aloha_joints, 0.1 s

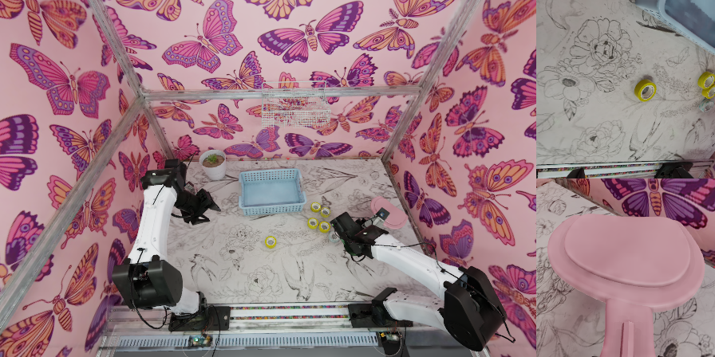R joints 31 70 39 -44 61 72, 258 -319 140, 56 -68 -48, -77 -64 1, 33. L joints 6 87 90 -87 27 -26, 276 258 233, 15 -44 -89, 48 -75 45, 51. Camera -120 63 895, 64 0 -77, -1 -100 -1
[0.103, 1.513, 1.579, -1.522, 0.467, -0.460, 0.55, 0.544, 1.218, 0.686, -0.765, 1.061, 1.252, 0.36]

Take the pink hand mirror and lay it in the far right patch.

[0.103, 1.513, 1.579, -1.522, 0.467, -0.460, 0.56, 0.427, 1.263, 0.632, -0.748, 1.075, 1.282, 0.30]
